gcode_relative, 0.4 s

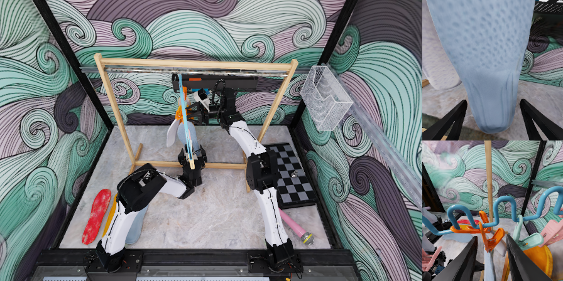R 489 42 331, -10 99 0, 99 10 2, 43. L 463 34 125, 99 15 -4, 15 -98 11, 85. Camera -129 -61 880, 65 0 -76, 0 -100 0

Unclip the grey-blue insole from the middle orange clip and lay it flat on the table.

T1 G91 G1 X-0.2 Y-0.6 Z0.8 A0.0 B0.0 C0.0 S43.0
T2 G91 G1 X0.3 Y0.0 Z-0.2 A0.3 B0.1 C0.0 S84.8
